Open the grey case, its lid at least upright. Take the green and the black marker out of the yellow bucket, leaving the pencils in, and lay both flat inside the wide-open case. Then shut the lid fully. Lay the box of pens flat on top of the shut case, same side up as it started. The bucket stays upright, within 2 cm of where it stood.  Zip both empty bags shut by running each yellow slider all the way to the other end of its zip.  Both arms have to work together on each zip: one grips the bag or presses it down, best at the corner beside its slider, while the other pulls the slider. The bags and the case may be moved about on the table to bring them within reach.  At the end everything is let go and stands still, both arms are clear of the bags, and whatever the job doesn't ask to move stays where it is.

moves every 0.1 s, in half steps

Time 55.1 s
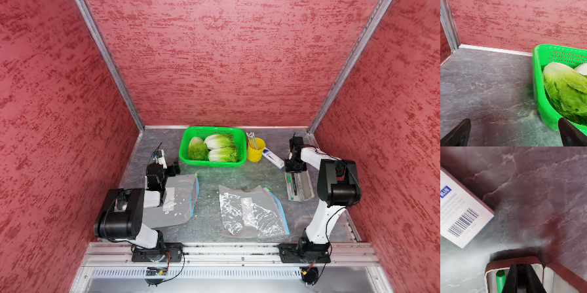C551 R605717379519596522598482492010 L438694377497530595599487507093

R496506489
R496502489
R496492489
R496490486
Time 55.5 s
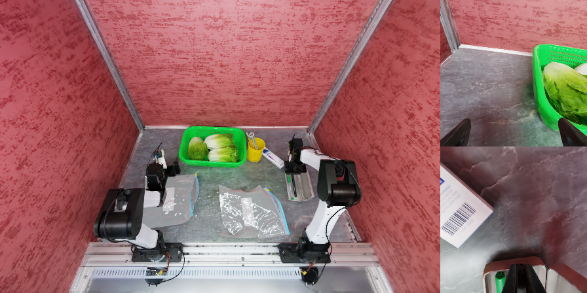C551 R605718377519596522598482492010 L438694377497530595599487507093

R495490481
R495490478
R495488483
R496488489
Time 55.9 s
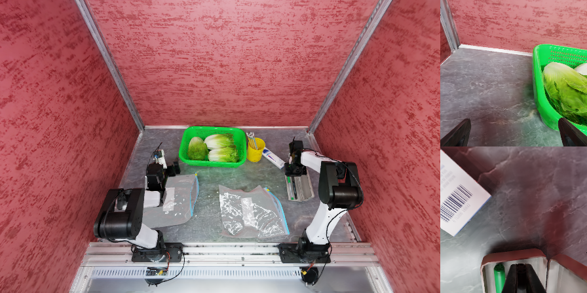C551 R604719374519596521598482492010 L438694377497530595599487507093

R495486496
R494486498
R494486498
R494486501
